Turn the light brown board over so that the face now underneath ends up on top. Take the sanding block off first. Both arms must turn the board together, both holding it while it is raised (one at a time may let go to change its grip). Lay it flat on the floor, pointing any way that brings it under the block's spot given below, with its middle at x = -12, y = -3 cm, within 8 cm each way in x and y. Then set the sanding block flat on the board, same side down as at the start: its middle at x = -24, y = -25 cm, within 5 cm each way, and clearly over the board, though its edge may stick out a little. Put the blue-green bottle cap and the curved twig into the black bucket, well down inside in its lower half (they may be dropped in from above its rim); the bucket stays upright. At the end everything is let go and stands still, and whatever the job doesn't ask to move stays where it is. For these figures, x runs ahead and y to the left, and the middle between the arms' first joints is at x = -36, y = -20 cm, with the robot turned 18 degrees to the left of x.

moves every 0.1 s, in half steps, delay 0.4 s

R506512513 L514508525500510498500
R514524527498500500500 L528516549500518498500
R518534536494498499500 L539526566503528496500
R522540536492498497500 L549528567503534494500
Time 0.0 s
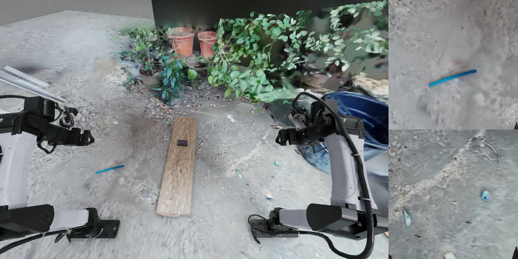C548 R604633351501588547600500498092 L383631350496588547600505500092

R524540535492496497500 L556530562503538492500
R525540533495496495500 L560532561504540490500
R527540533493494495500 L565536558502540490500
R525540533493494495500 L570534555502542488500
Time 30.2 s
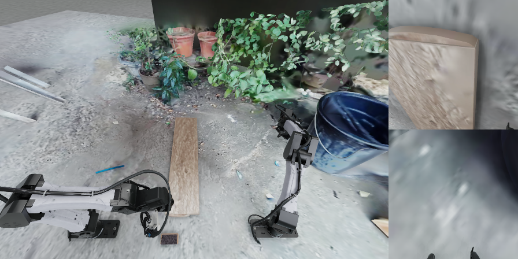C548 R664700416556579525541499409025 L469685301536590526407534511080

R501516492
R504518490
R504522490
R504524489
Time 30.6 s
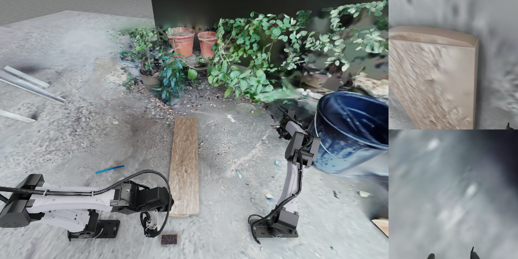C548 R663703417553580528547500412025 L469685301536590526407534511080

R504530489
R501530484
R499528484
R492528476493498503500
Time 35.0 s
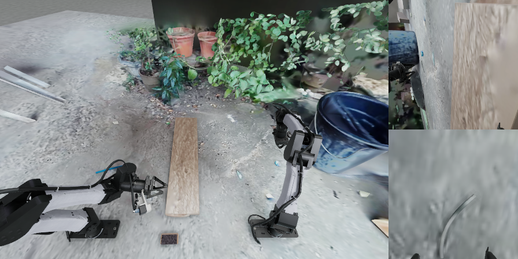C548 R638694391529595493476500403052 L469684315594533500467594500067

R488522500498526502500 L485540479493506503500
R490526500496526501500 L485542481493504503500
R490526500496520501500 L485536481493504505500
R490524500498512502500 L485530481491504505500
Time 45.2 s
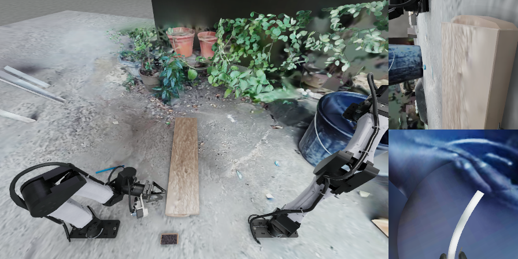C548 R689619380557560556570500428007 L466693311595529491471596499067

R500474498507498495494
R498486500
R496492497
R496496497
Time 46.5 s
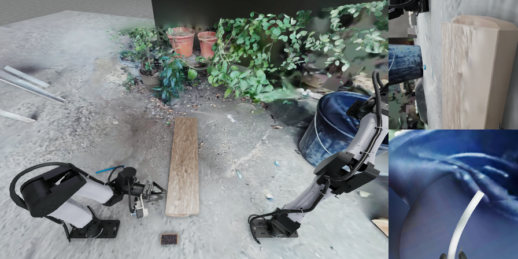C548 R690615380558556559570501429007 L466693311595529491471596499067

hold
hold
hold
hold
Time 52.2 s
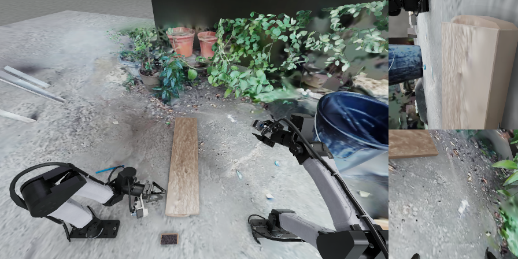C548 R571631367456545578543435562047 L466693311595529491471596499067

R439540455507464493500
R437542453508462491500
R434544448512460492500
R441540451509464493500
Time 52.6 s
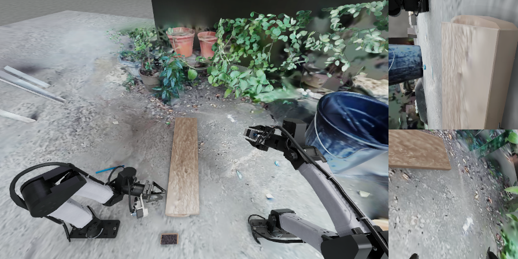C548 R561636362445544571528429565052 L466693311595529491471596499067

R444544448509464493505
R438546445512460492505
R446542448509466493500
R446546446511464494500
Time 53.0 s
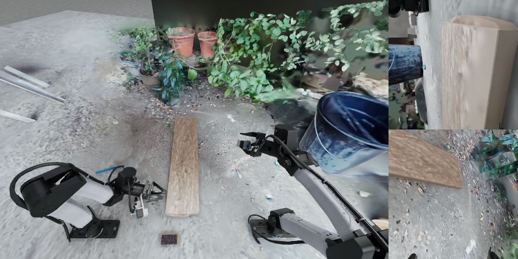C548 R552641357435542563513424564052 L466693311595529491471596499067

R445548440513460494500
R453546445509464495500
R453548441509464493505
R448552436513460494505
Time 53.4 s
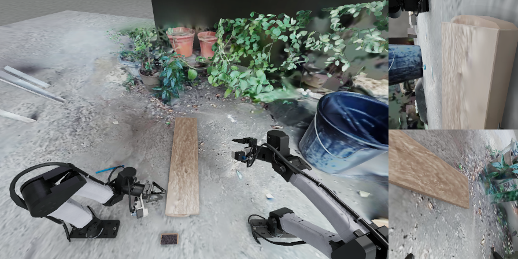C548 R544646351427540555500419559056 L466693311595529491471596499067

R455548442509466495500
R458552440511464496500
R454556435513460496500
R462556441509464495500
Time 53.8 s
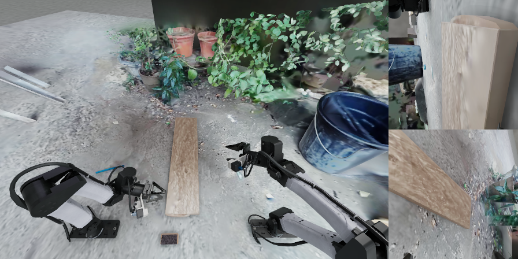C548 R537652344419539545488415551061 L466693311595529491471596499067

R462562439507464495500
R459566434511460496500
R464562439507466495500
R466568435507464495500
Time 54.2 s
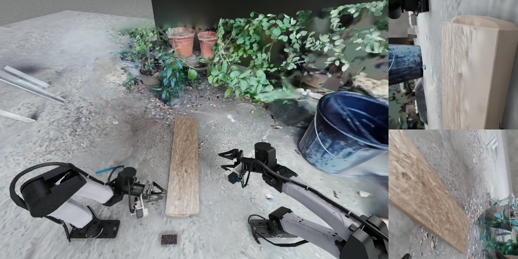C548 R530658337413536534479411541061 L466693311595529491471596499067

R463568433513462498500
R470568436509466497500
R473574434507464495500
R471574434511462498500
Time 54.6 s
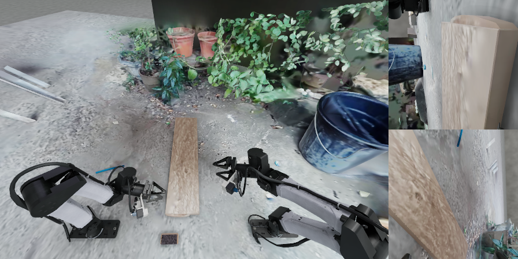C548 R524664331409534523473408528061 L466693311595529491471596499067

R474572437509466497500
R480576438505468495500
R483568444505472497500
R485566449505474497500
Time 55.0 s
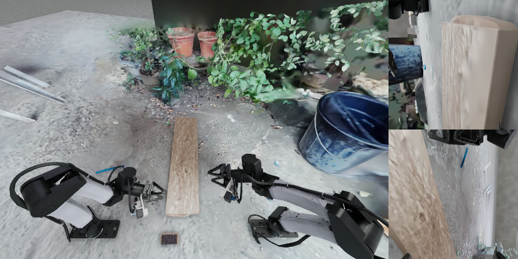C548 R518672325406531511470405514061 L466693311595529491471596499067

R490560452501478496500
R495546457499482496500
R500540464497486495500
R501538468494490497500
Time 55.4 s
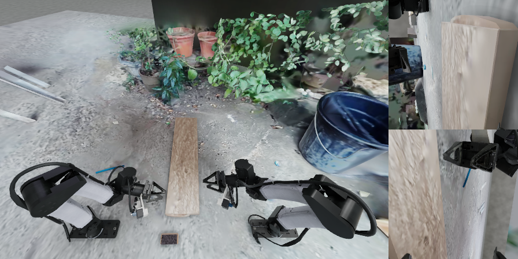C548 R514681320405530501470405504061 L466693311595529491471596499067

R501538468493490495500
R503540468491492494500
R501536470493492495500
R503536470493492495500
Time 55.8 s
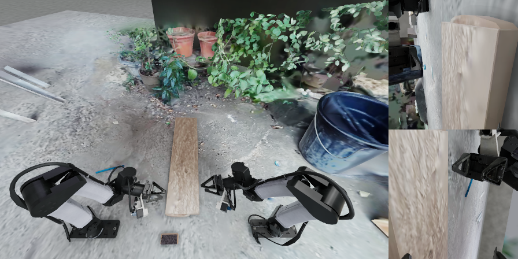C548 R512685318405530497470405499061 L466693311595529491471596499067

R503536468493492495500
R505528470493492495500
R507526471491492494500
R507520473493494495500
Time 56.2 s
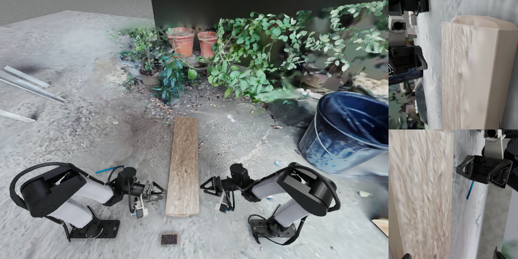C548 R512688317405530496470405499061 L466693311595529491471596499067

R507518473493494495500
R507518473492494497500
R507518473492494497500
R506514479494496497500
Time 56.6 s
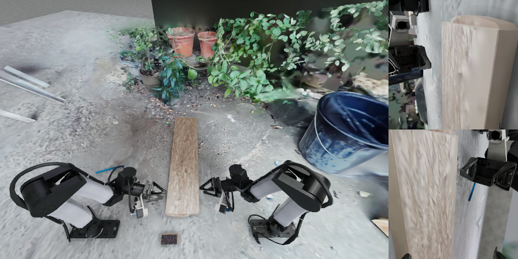C548 R511690317405530495470405499061 L466693311595529491471596499067

R502506486
R501502494
hold
hold
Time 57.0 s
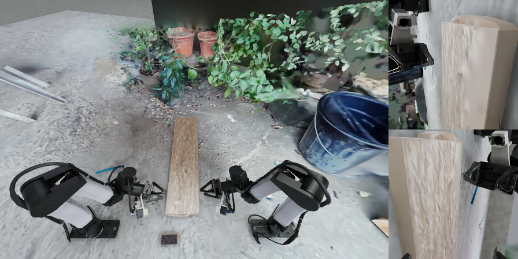C548 R512691315405532493468405501061 L466693311595529491471596499067

hold
R498516498495500495500 L504514501495500505500
R497532495492498490500 L508526501492500509500
R496530497493500491500 L508524501493500507500
R489522502495500493500 L515518507495502505500
R485516507499498496500 L519514507497502506500
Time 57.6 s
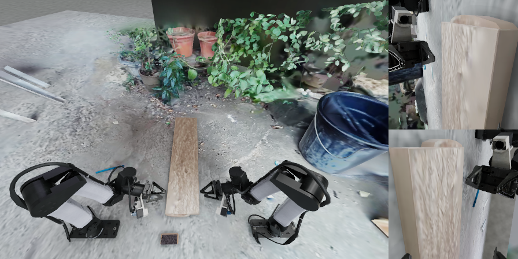C548 R512692314406532492468405501061 L466693311595530491470595499067

R484510511 L519508507
R479502515 L520506501500504502500
R476500512504498501500 L522504500
R479498515 L518502499
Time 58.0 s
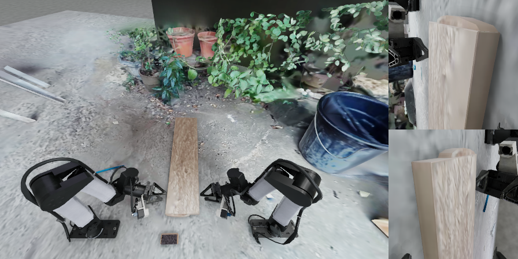C548 R512698311408537488463407506061 L467698311594534490466594494067

R479496515 L518502499500504502500
R477494514 L520502501502506500500
R480496513 L518502501
R477492516506500501500 L518500499
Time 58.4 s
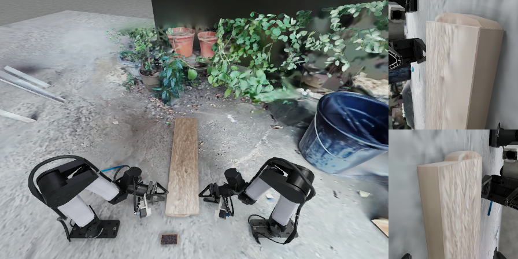C548 R511699311408537486462408506061 L469698312593534489465594495067

R477490518508500503500 L519498495504506499500
R479490519508502503500 L519496497504506499500
R485494514506502501500 L514498500
R487494516506502501500 L510498500
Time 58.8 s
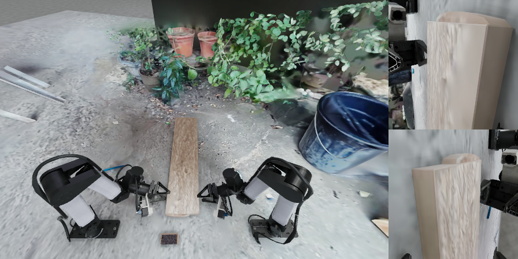C548 R509699311408537485462408505061 L471698312593534487465594495066

R489494516506502501500 L510498500
R489494516506502501500 L510498500
R489494516506502501500 L510498500
R491496515506502501500 L510498500
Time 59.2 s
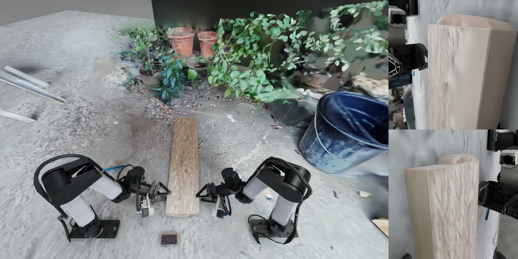C548 R508699311408536484462407504061 L472698312593534486465594496066

R496500510 L508498501
R499500506 L508496501
R499500506 L508498501
R499500506 L506498501
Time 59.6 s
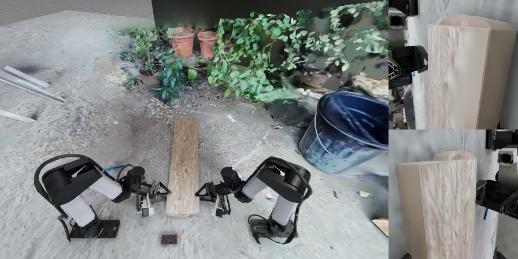C548 R506698312408536485463407503061 L472698312593534486465594496066

R497498504 L506498501
R497498504 L506498501
R497498504 L506498501
R497498504 L506498501
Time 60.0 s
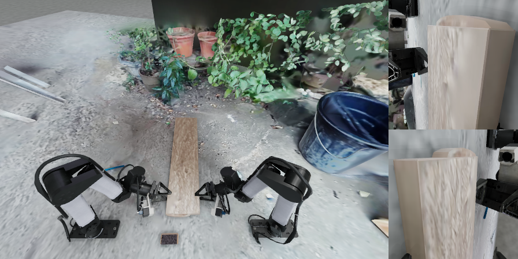C548 R506698312408537485463407503061 L472698312593534486465594496066

R497498504 L506498501
R497498504 L506498501
L506498501
L506498501
L506498501
R487490504505500505500 L513492504504502499500
R477482504509498508500 L519488505509502497500
R467466504512496512500 L529474507512506492500
R456452507517492517500 L539458507517508487500
R456442507519490521500 L541450507517510483500
R454432506518488525500 L542442505518512479500
R455424504520488528500 L542432505518514477500
R455416504521488530500 L542424503521514473500
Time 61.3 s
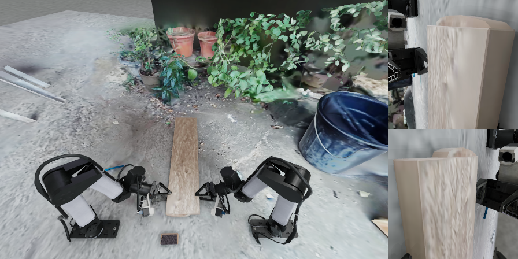C548 R506698312408536485463407503062 L472698312593534486465594496067

R457402503525488533500 L538410501524514470500
R461388501528488535500 L535396500528514466500
R463374502532488540500 L531384497533514463500
R468362499535488545500 L527370495535514459495
R470358495537486545500 L526366492536516457495
R475358494537486545500 L526364490536518455500
R476368476531480544500 L525374474531526459500
R477380459527474541500 L524384457527532460500
R474392449524470537500 L523396447525534464500
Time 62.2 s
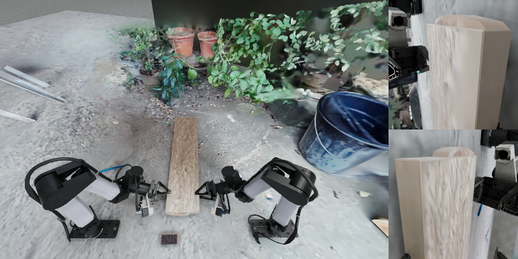C548 R506693313406533488467406499062 L471694312594532489468595501064

R474400437522468534500 L525406437522538465500
R474406427521464534500 L525412427520540467500
R473410420521462532500 L526416419520542467500
R471408420521462534500 L524414419520542467500
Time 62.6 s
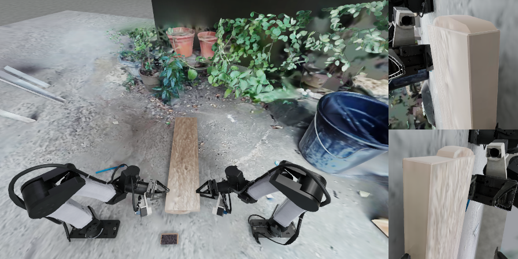C548 R507688313405529490471404495062 L471689312596528491473596505064

R471404422521462534500 L526412421520542467500
R471404424520462536500 L527408426520542465500
R470402428520464536500 L529408428520540465500
R469402430522464536500 L528406430520540465500
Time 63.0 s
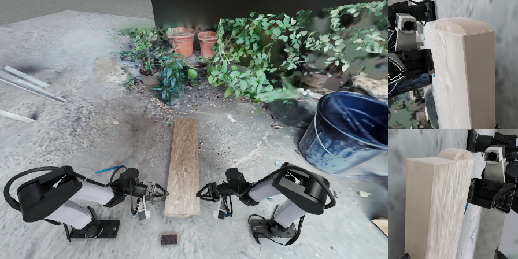C548 R507688307406529485471404494062 L471689306595527486473596507064

R469398432522466538500 L530404434521538463500
R468396438523468541500 L531402438521536461500
R465398441523470541500 L532402443521536461500
R465396445523472543500 L533402449523532459500
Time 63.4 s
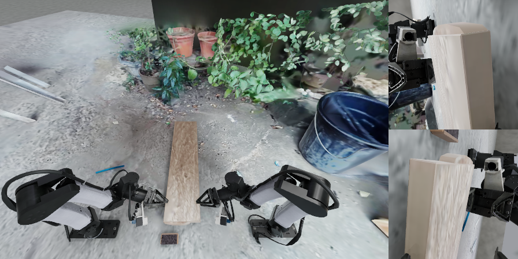C548 R507689300407530478471405493062 L471690298593528478473596509064

R462394451525474543500 L536400455523530459500
R461394457525476543500 L539398460524526457500
R458392462525480545500 L540398466526524458500
R454398474525484543500 L544406479525518460500
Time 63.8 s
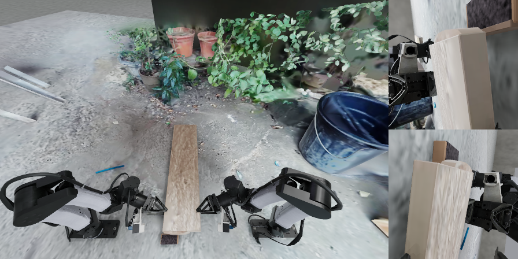C548 R507689291410530468471405491063 L470690290590528468474596510064

R452406486525490541500 L548410492525512462500
R448416505524498537500 L551422511524504466500
R446428519523502532500 L555432524522500469500
R445436527521506530500 L555442532521496473500
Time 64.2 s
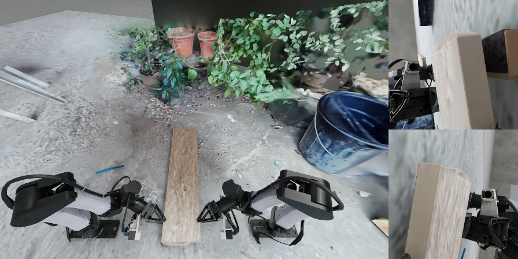C548 R508688281415529456473404490063 L470690280585526455476597510064

R442444529520506528500 L557448534519494475500
R445450537518508525500 L553454544518492477500
R448454544518510523500 L550458551516488480500
R455458539515510521500 L545462546513490482500
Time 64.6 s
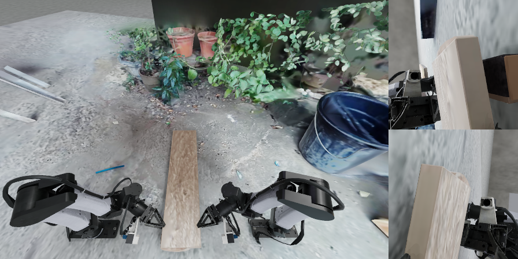C548 R508689279416529454472404489063 L470691278583527452475596510064

R460468532511508516500 L540470539513492486500
R467478529510506512500 L535478532510492490500
R471486525509508508500 L529486531509490493500
R476490522507508505500 L525490529509490495500
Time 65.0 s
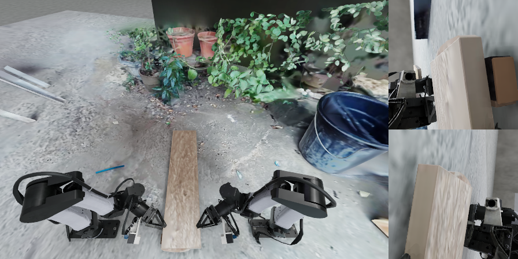C548 R508692279417531453470405490063 L470693278582528451472596509063

R480494519508508503500 L522494526507490497500
R483496517506506503500 L518496523507490497500
R485498514504506501500 L515498519504492499500
R490500512504506501500 L513498517504492499500
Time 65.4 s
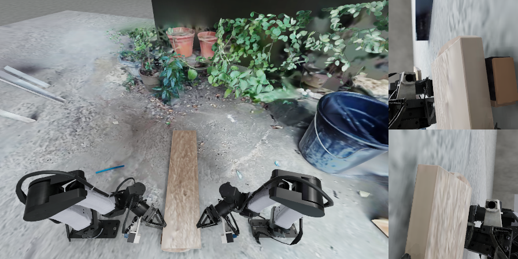C548 R508692279418530452470405491062 L470693278582528450472596507062

R492500511502504500500 L509498516504492499500
R496502510 L506498513504492501500
R499502506500504498500 L502498513502492500500
R507502507 L496496513502492498500
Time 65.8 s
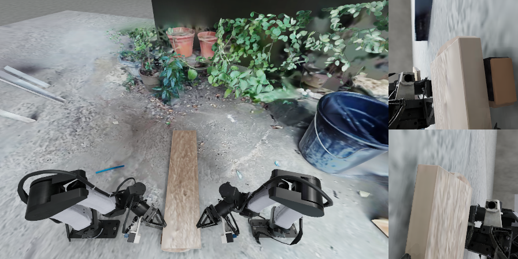C548 R508692279418530452470405491062 L470694278582528449472596507062

R515500507500506500500 L488496512502490498500
R515500505 L488496512502490498500
R526492504502506502500 L476488508503490494500
R536484504501508504500 L466480506503490492500
R536486502501506504500 L469484505501492494500
R531498495 L477492504498494498500
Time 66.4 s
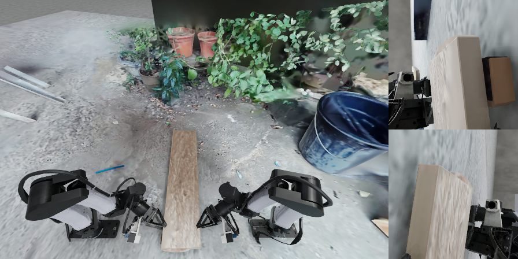C548 R508692279418530452470405491062 L470694278582528451471596507062

R525506494 L482504501
R525508494 L482504499
R525508494 L484504499
R526508492 L484504499
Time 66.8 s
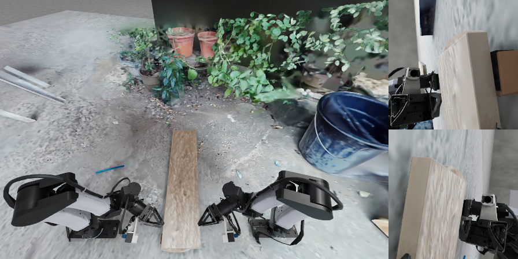C548 R509689280415529456473404490062 L468691279585526454476597509062

R517502493 L488502500
R511498494 L492500499
R507498495 L496500497
R505500495 L496500497
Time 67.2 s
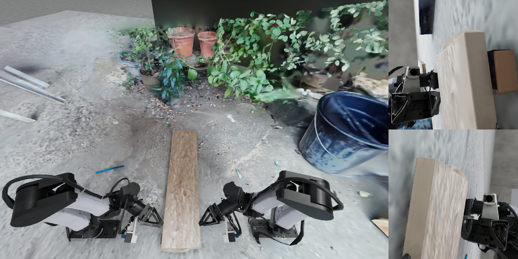C548 R511690280415530456471405491062 L467691279585526455475596509062

R503498496
hold
hold
hold
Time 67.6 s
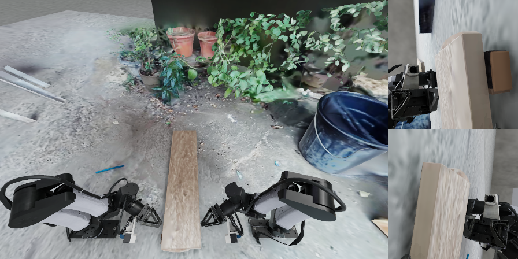C548 R512690280415530456471405491062 L466691279585526455474596507062

hold
R500476524500510500500 L500476522502492500500
R500452547500518498500 L498450544504482499500
R490444569504522503500 L512436569512476492500
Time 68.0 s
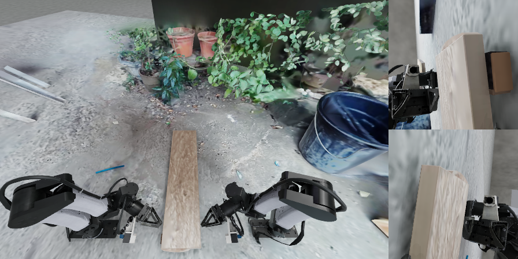C548 R512690280415529455472404491062 L466691279585526455475596507062

R476448581507522507500 L527440582514476488500
R473466585505522505500 L527464588513474494500
R478476583504520503500 L525474590513474496500
R479484584502520500500 L523480591513474498500
R481492584502520498500 L519486592510474500500
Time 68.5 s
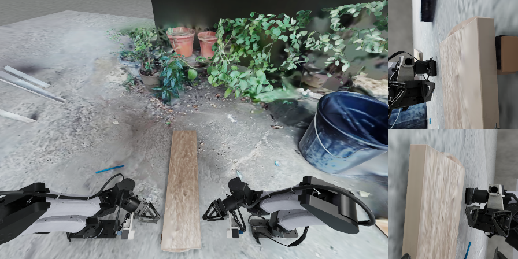C548 R513684289411530465469405495062 L465685286589527464472596503062

R485498585500518498500 L514492594510474500500
R487500587500518498500 L512494593510474500500
R489504587500518498500 L510496593513476498500
R492508584500518498500 L510494595514476498500
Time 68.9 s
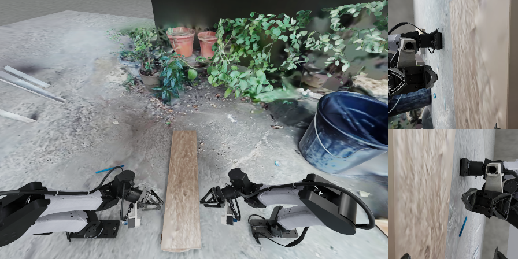C548 R511681302407530477470405498062 L467683299593527477472596501062

R496512583500518498500 L506500596512476500500
R498512585502518498500 L504502596514476500500
R499514587502518498500 L500508595514476500500
R499518587502518498500 L496512593512476500500
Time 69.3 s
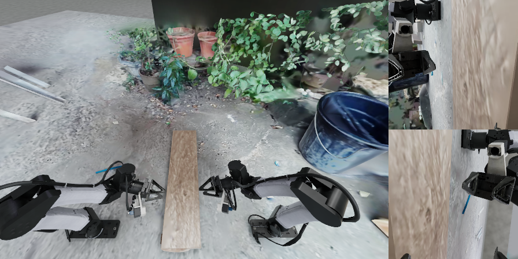C548 R511682316406531488469405502062 L467684312595528490471596498062

R500530581502516498500 L495524588512478502500
R503538580502514498500 L496532584512478502500
R500548561502510498500 L498538569510484502500
R496552546502506498500 L503544553508488503500
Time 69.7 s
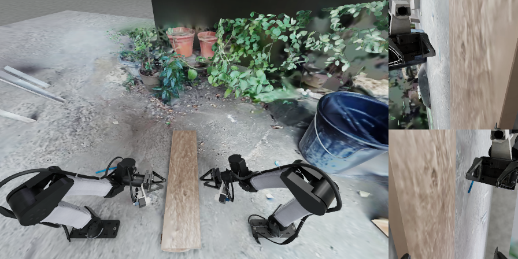C548 R512685329405532498468405505062 L466686325596529503472596498062

R489548527499502496500 L508538536505494505500
R487542518495500493500 L513532529503496507500
R483528515 L516522525503498505500
R482524513499500496500 L518518523
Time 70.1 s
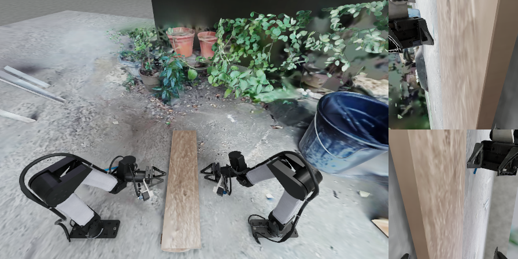C548 R513692339405532504469405506062 L465693334595529511471596497062

R480526509 L519516520506500503500
R478524510499500496500 L521514520504500503500
R472522507499498496500 L526512517506502503500
R466520506 L530512513506504503500
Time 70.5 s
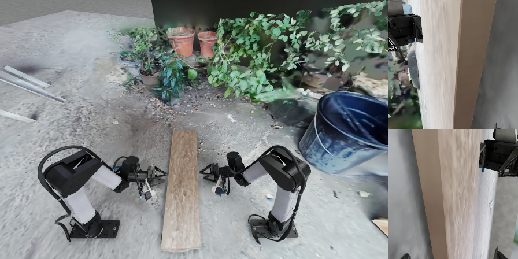C548 R513696340406534503467406509062 L466698336594532511469595494062

R461518503501494496500 L535512510506506503500
R459516503502494498500 L539512509506506503500
R457512503504494499500 L539510507508506501500
R458512499504494499500 L539508507508506501500
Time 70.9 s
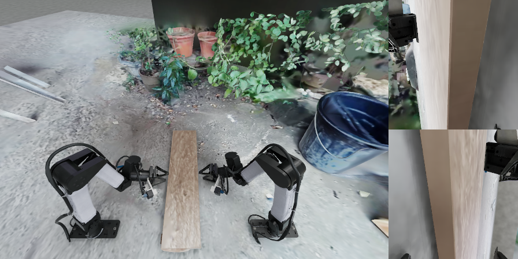C548 R511698340406534502466406508062 L468699337594532510468595495062

R465510502 L529508507506504501500
R467506502504496499500 L527506509508502501500
R469506503 L525502508508502501500
R469506503504496499500 L529500507508504499500
